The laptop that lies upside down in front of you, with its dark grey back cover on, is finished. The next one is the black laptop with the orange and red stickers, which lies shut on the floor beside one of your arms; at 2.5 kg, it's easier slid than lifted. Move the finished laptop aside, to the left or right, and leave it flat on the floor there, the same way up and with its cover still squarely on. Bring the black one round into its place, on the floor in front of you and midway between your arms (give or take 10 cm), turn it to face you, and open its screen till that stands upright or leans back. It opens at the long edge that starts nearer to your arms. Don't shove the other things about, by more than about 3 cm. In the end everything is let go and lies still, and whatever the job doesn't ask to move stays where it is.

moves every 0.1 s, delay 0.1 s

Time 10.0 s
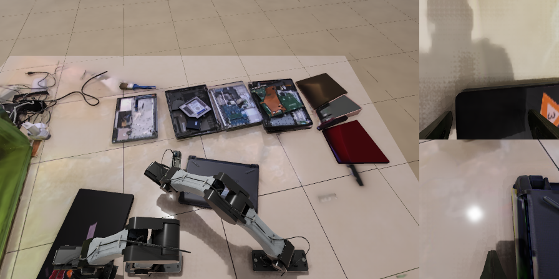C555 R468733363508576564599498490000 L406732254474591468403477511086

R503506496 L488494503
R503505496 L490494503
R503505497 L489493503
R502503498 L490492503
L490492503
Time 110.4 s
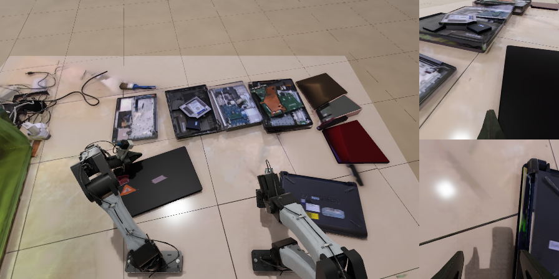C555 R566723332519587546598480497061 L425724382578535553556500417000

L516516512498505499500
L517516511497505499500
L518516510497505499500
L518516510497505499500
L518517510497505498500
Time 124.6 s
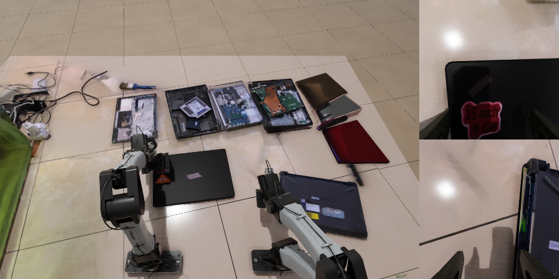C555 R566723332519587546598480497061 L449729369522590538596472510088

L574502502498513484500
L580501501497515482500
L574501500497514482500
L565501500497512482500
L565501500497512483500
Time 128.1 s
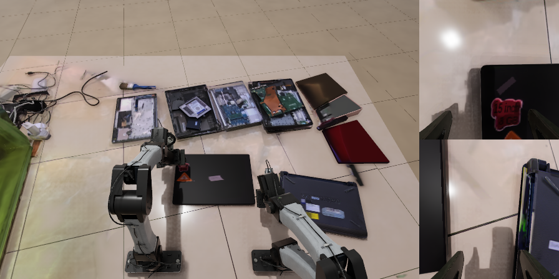C555 R566723332519587546598480497061 L465726372523591534597476501087

hold
hold
R496500497498494501500 L501491490500501500475
R493500495496489501500 L501483480499501500475
R488500493494484502500 L501482468500507502489
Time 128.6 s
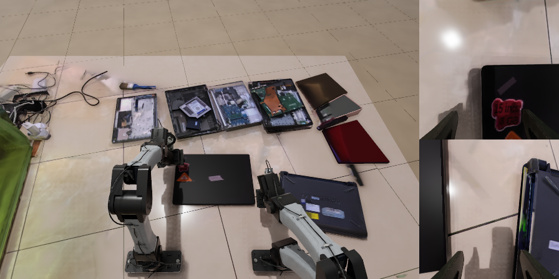C555 R566723332518587545598480500061 L465725371523592532597476501062

R487500493494481503500 L501484462502512504500
R485498494494480504500 L501492457502517506500
R484497495494480504500 L501499455500520507500
R483496495494479504500 L501501455500522507500
R483494497495479505500 L501501456501523507500
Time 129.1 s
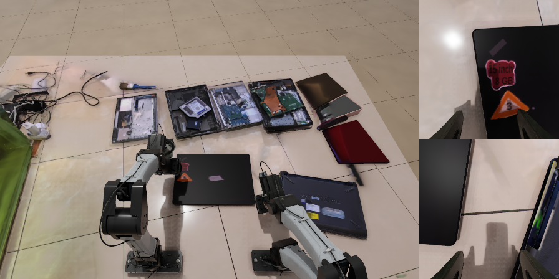C555 R562725327508592538596482523061 L465721356523593530597481484062

R483492499496479505500 L501501455502523507500
R482491499496479506500 L501501455502523508500
R482492499496479506500 L501502455501523508500
R482493498495479506500 L501503455501523508500
R482494497495479505500 L501503456501523508500
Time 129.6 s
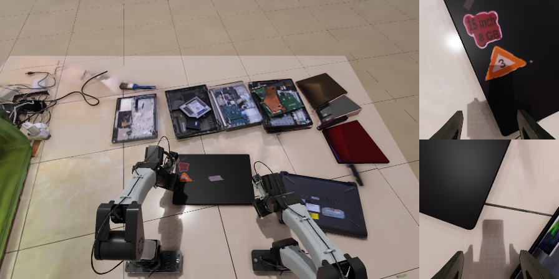C555 R558724323496595531588489546061 L464721341522594526591490460062

R482494497495479505500 L502503455501524508500
R482494498495479506500 L503504455501524508500
R482494497495479506500 L503505455501525507500
R484503502496482506500 L503514464500522506500
R486512506497485505500 L503522472500519506500
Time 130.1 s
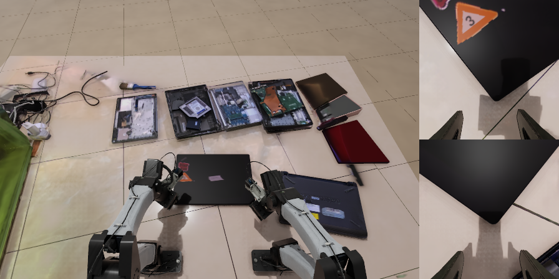C555 R554724320488597520575496566061 L463721326519595523579499438062

R490510507498490505500 L503520480499514504500
R493512504498494504500 L503519489499509502500
R495514504499496504500 L503517497500506501500
R496517502498497503500 L503520496498504501500
R497517497497498502500 L503521493497504500500
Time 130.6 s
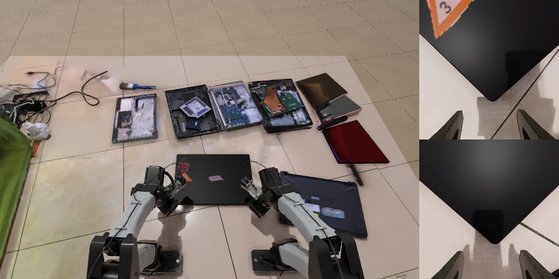C555 R552729325484597520570497571061 L463729325518596523573503431062

R497514497497499503500 L503517492497503500500
R497512499497499503500 L504514493497503500500
R497511500497499503500 L504513495497503500500
R497510501497499503500 L503513496497503500500
R497510502498499503500 L503513495497503500500
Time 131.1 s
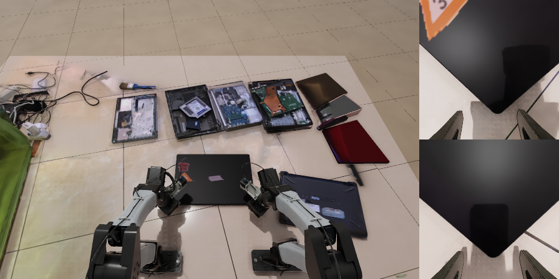C555 R552732326484597519570497571061 L463732327518596522572503431062

R497509501498499503500 L503511495497503500500
R497506499497498503500 L503509493497502500500
R498505496497498502500 L503507492497502500500
R497503497498499503500 L503505492498502500500
R497503497498499503500 L503505492498502500500
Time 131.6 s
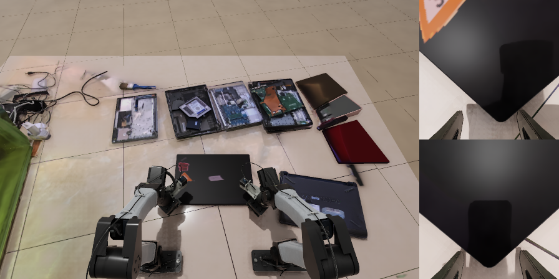C555 R552734327484597519570498571061 L463733327518596522572502431062

R497503497498499503500 L503505492498502500500
R497503497498499502500 L503505492498502499500
R498502498 L503504493498502499500
R499501499 L503503495
L503501497
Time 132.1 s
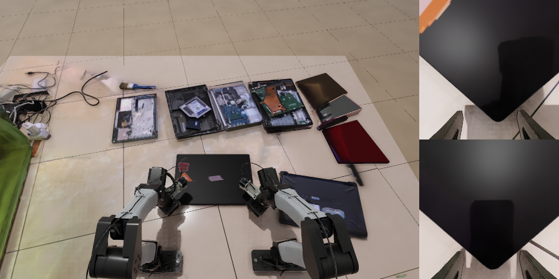C555 R551734326482597517569500572061 L464734326518596520571502430062

L503501498
L502500499
hold
hold
hold
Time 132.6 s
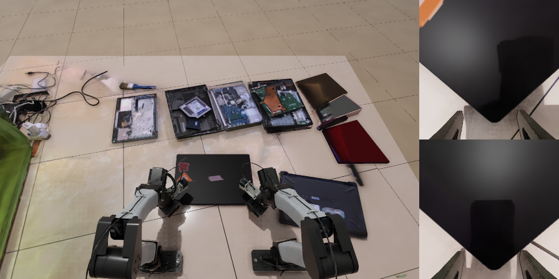C555 R551734326482597517569500572061 L464734326519596520571501429062

hold
hold
R500502501500500500481 L502502500500500501480
R500503502500500500481 L504504500500500501480
R497503504500500500490 L506503503500499501490
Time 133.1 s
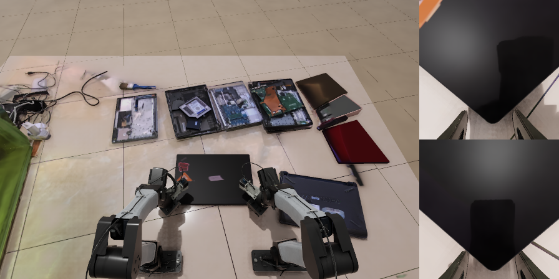C555 R551735327482597517570500572042 L465735326519596520570501428043

R495502505 L505502505
R492498508501499501500 L506499509501498499500
R489495510503499503500 L507495512502498498500
R479491511503497508500 L517491513503501493500
R471486510503495513500 L527487514504504487500
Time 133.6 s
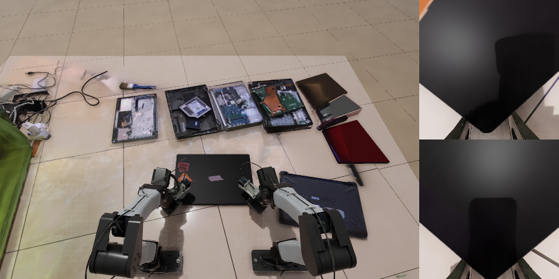C555 R550736328481597517569500572042 L467736326519596519570500429042

R465483509503494516500 L533484514504506484500
R461480510503493518500 L540481514505508480500
R459478510504492519500 L542479515505508479500
R457476511504492520500 L544477515506509478500
R455473514505491521500 L545473518507510477500
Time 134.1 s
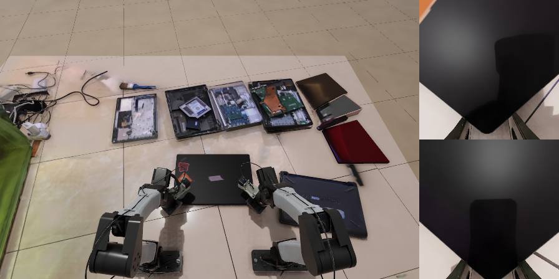C555 R550736328480597517569501572042 L467736326519596519572500430042

R454469517507491522500 L546470521509511477500
R454465517505491522500 L547466521507511477500
R454462517504491522500 L547462521506511477500
R454458517502491522500 L546458521504511477500
R454456517501491522500 L546457521503511477500
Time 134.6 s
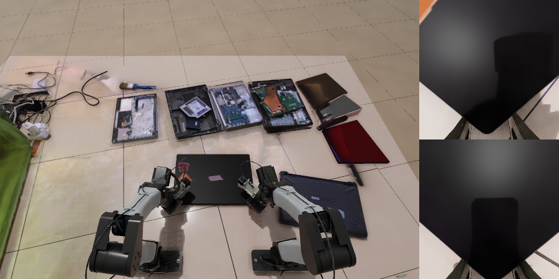C555 R550734328481597514570503572042 L467734326519597516572498431042

R454453518506491527500 L546454522507510472500
R454452519510491532500 L547452523512510467500
R455447520514491536500 L546447524516510462500
R456440521518491538500 L544441525519511460500
R457445520518490534500 L544445524519512464500
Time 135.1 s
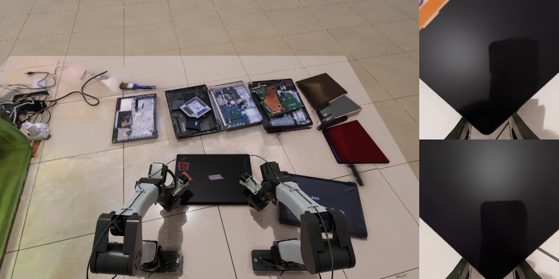C555 R549728329469594514572513568042 L468729327531594517574488434042

R459446518519490534500 L541446523520511465500
R461447516519490535500 L538447521521510465500
R464446516520491537500 L535446520522508463500
R467447515521493537500 L532446519523507463500
R472459512516493527500 L526459515518507472500
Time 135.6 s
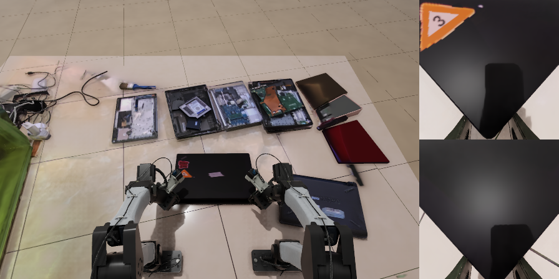C555 R549723331452584525571521567043 L468723329547583528574480436042

R477469509512494518500 L521469511514507481500
R481476508509494512500 L517477508511507487500
R484480507508495510500 L515481508509506490500
R486483506507495509500 L512483507508505492500
R488485505506496507500 L510485506507505493500
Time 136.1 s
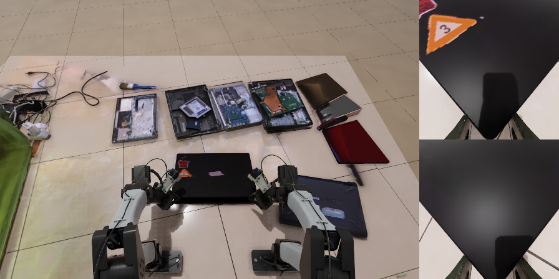C555 R549722331450582526571522566043 L468723330550582530573479435042

R490487505505497506500 L508487506507504494500
R491489504505497505500 L506489505506503495500
R493491503504498504500 L505491504505502496500
R495493503504498503500 L503493504504502497500
R494493503504498503500 L503493504504501497500
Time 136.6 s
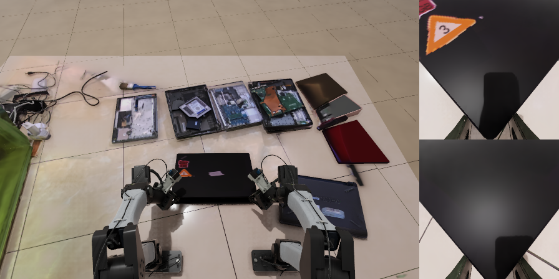C555 R549722331450582527571522567043 L468723330550582530573480434042

R494493503504498503500 L503493504504501497500
R494493503503498503500 L503493504504501497500
R494492503503498503500 L503493504504501497500
R494492503504498503500 L503493504504501497500
R494492503503498503500 L503493504504501497500
R495493503503498503500 L503493504503501497500
R495493503503498502500 L504493503503501497500
R495493503503498502500 L504493503503501497500
R496493503503498502500 L504493503503501497500
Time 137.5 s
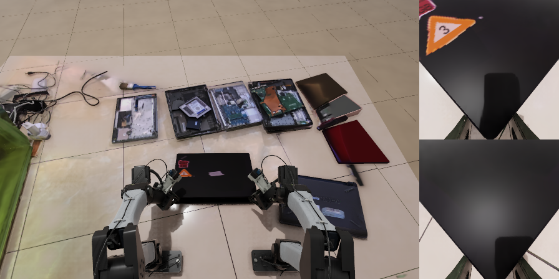C555 R549722331450582527571522567043 L468723330550581530573480434042

R496493503503499502500 L503493503503501497500
R496494503502499502500 L503494503502501498500
R496494502502498502500 L503495503502501498500
R496495502502498502500 L503495503
R496495502502498502500 L503496502
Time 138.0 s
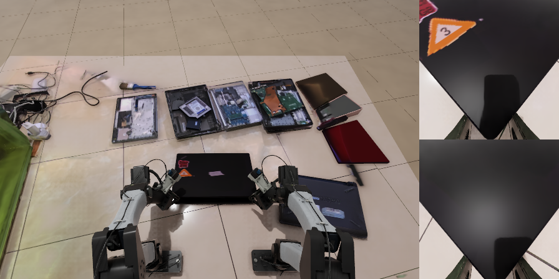C555 R549722331450582528571521567042 L468722330551580531573480434042

R496495502502498502500 L503496502
R496495502502499502500 L503496502
R496495502502499502500 L503496502
R496495502501498502500 L503496502
R496496502501498502500 L503496502
R496496502501499502500 L503497502
R496496502 L503497502
R496496502 L503497502
R496496502 L503497502
R496496502 L503497502
R496496502 L503497502
R496496502 L503497502
R496496502 L503497502
R490497504504497505500 L508497504504503495500
R485497505508495508500 L514498505508505492500
R479490506509493512500 L520491507510506489500
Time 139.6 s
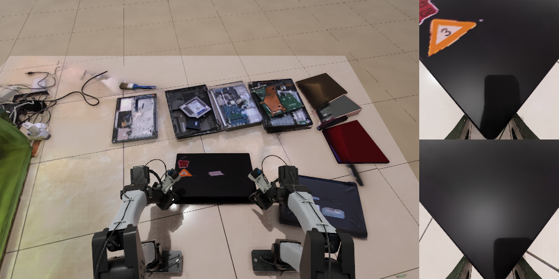C555 R548722332449581530571519568042 L468722331551579534572482434043

R475481506508491514500 L525483505509508486500
R473471507508491518500 L527472506508508482500
R471462509510491522500 L529463508509509478500
R473459509509492524500 L528460509508507476500
R474457510508494524500 L526457510507506476500
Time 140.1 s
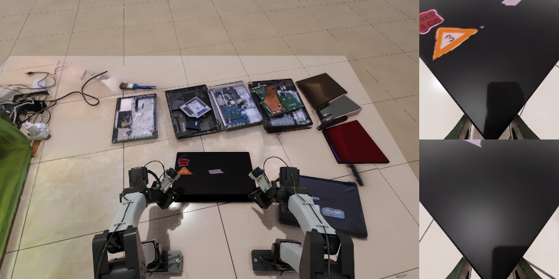C555 R548719334444575536571521567043 L468720333555573540573481434043

R476454512507495525500 L525455511507505475500
R478452514507497525500 L523453513507503475500
R479450516504498523500 L522452515503502476500
R480451517500498521500 L521452516500502478500
R482451521498500519500 L520452520497500479500
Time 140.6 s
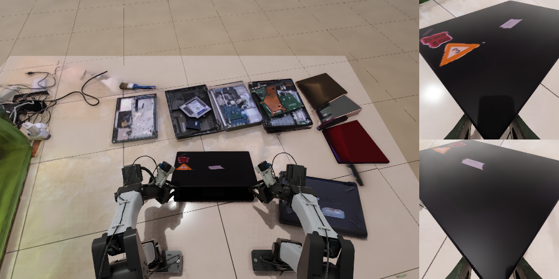C555 R547709339436564542571531563043 L469709338563563546573473438043

R484456522496502519500 L518457521494498480500
R486464522492505519500 L517465522491495480500
R487469523490508518500 L515470523489493482500
R490472528490511516500 L511474528488489484500
R495476532489514514500 L506478533487486487500
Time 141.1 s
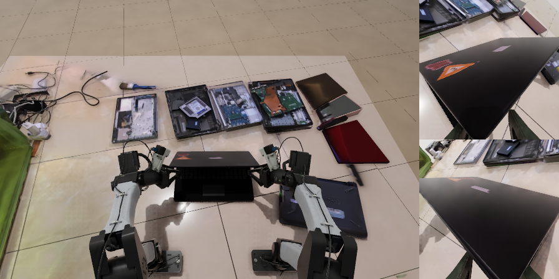C555 R542692351427549547568547557042 L474692349572547551569455443043

R500481537486517511500 L501484537485483490500
R504486539484520509500 L497489540483480492500
R506490543484521507500 L494493544482478494500
R510494546483523505500 L491497547480477496500
R513498549483525503500 L489502550480475498500
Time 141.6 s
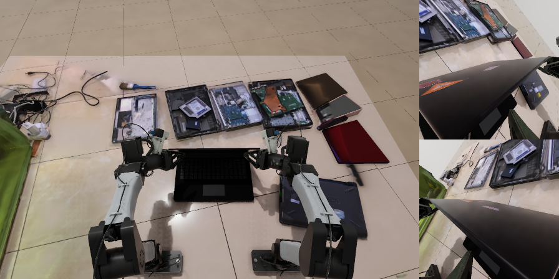C555 R539682362424543549564563544042 L477683360574541554566439456042

R514502551483526501500 L487506552481474500500
R516507552483527499500 L486511552481473501500
R517511552483528498500 L484515553482471502500
R518515552484529496500 L483520552482471503500
R519518552484529495500 L482523552481470505500
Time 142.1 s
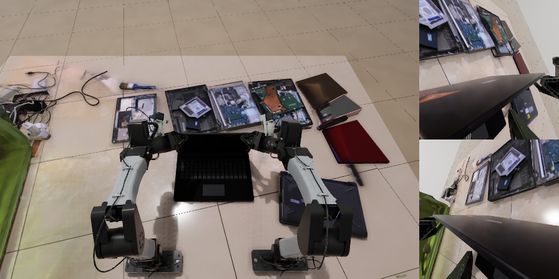C555 R536678376429545554564573524042 L479678375569543558566429475042

R520521550484529494500 L481525550482471506500
R521523546485527493500 L481528546483472507500
R522524539487525493500 L480529539484474507500
R524524535489524492500 L478529535486475508500
R526524531490523491500 L476529531488477509500
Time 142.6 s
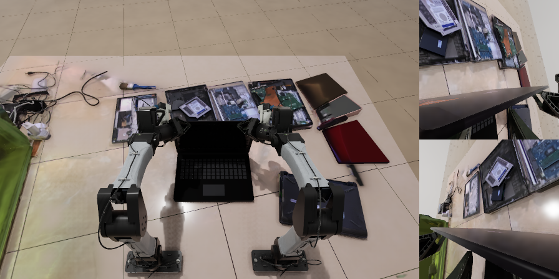C555 R534677389436551558565576505042 L480677387561549562566426494042

R526525529491522490500 L476529528489478510500
R527525527492521490500 L475529526490479510500
R528525526493520490500 L475528525490479510500
R528525525493520489500 L474528525491480510500
R529524525493520489500 L474528524491480510500
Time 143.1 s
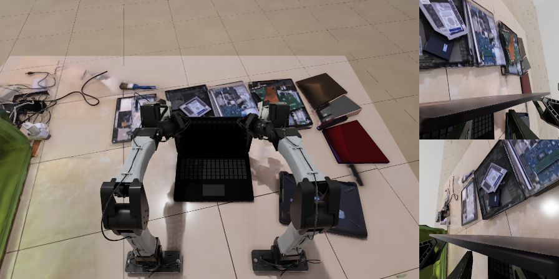C555 R534677393440553560566576499042 L480677391557552564567426501042

R529524524493519489500 L474528523492480510500
R529524521494518490500 L474528520492481510500
R529524519495517490500 L474528518492482510500
R529524517495517490500 L475527516493484510500
R528524517495516490500 L475527516493484510500
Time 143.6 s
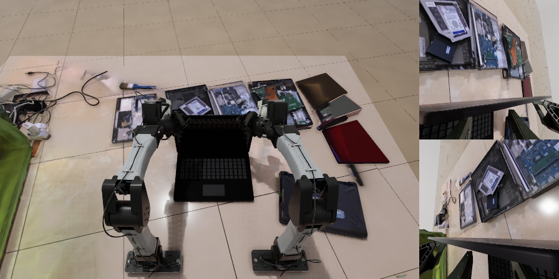C555 R534677394442555560566575496042 L480678393555553565567426504042

R528524517495516490500 L475528516493484510500
R528524517495516490500 L475527516493484510500
R526522514496515490500 L476526513494485509500
R524518511497513491500 L478519510496487509500
R521511508498511492500 L481512508498489508500
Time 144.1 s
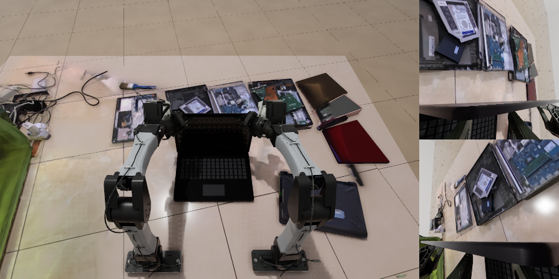C555 R536682397448559561568572489042 L478683395548558565569429513042

R518508507499509493500 L484508506499491507500
R515505506500508494500 L487506505500493506500
R512502504500506495500 L489504504500494504500
R509501503500504497500 L493503503500496503500
R506500502501502498500 L496502501
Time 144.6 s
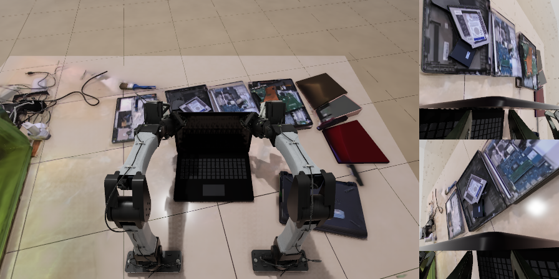C555 R539684398455562564571568484042 L474684396541561568571432517042

R503499501 L498502500
hold
hold
hold
hold
R504498487500499500540 L497499486500501499540
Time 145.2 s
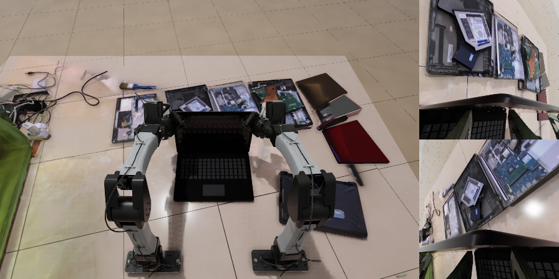C555 R541684399456563565572568483052 L474685397540561568572433518053

R508497473500499500540 L492498473500501499540
R509495461500499501529 L489495460500501500529
R506487454502497501511 L486482457503501500511
R503483455503496501505 L486477459505502500505
R501488459502496501500 L489483463503503499500
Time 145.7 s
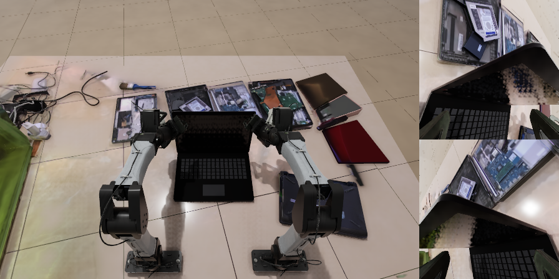C555 R548683389460563567572567480091 L470685385538563568572434521091

R498494463501495502500 L493490467502503499500
R495499472499495502500 L497494477501504499500
R493499475499494503500 L498493479501504499500
R492498476499494503500 L497492480502503499500
R492498474499494503500 L497492479502503499500
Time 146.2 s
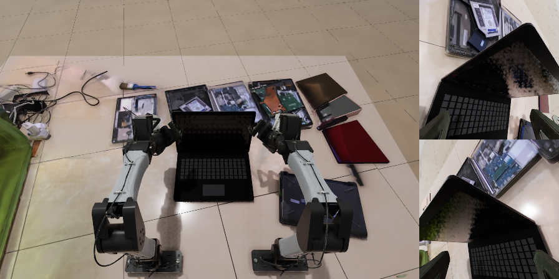C555 R551682381461563567572566480091 L467684378538563568572434521092

R491496476500494503500 L497491481502503499500
R490497478500494503500 L498492483502503499500
R490498478500494503500 L498494483501503499500
R491499478499494503500 L499494482501503499500
R491499479499494503500 L499493483502503499500
